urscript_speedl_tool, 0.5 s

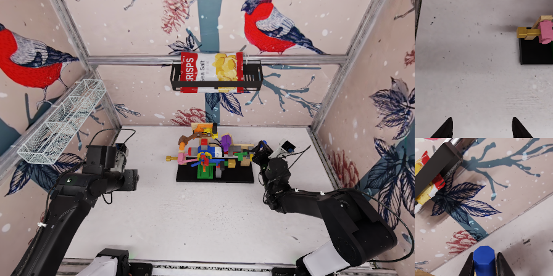R 213 595 536, 2 -1 100, 76 65 -1, 21. L -289 587 379, 1 80 60, 100 0 -2, 59. Camera 802, -1 72 70, 100 2 0

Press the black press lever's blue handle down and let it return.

speedl(in_tool([-0.008, 0.063, -0.002, -0.04, 0.02, 0.81]), a=5) # right
rq_move(197) # right
speedl(in_tool([0.000, 0.000, 0.000, 0.00, 0.00, 0.00]), a=5) # left
rq_move(90) # left
